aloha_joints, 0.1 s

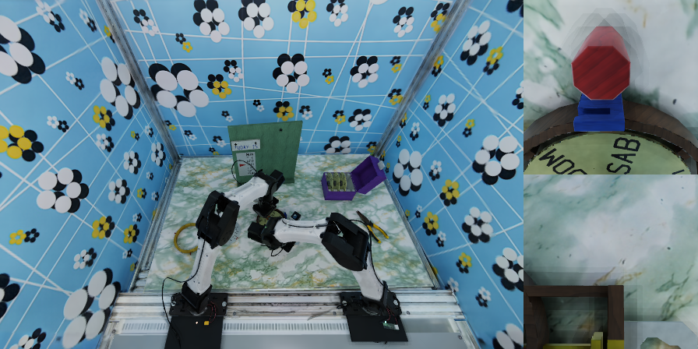R joints 63 122 83 -60 36 106, 249 -34 25, 46 -38 -80, -65 -76 -1, 15. L joints -35 124 99 -63 0 -85, 344 59 41, 1 -1 -100, 76 -65 2, 19. Camera -129 66 893, 64 1 -77, 0 -100 -2
[-0.612, 2.165, 1.726, -1.097, -0.004, -1.479, 0.20, 1.099, 2.129, 1.441, -1.040, 0.625, 1.851, 0.16]

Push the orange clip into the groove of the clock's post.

[-0.623, 2.164, 1.714, -1.087, -0.003, -1.491, 0.00, 1.100, 2.127, 1.440, -1.051, 0.605, 1.864, 0.00]
